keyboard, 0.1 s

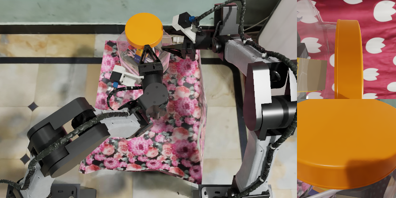R 49 720 432, -94 29 18, 19 -2 98, 58. L -10 686 376, -13 0 99, -1 -100 0, 20. Camera 919, -1 95 32, 100 1 0

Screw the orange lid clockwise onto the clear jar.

R> r1 w1 L> x20
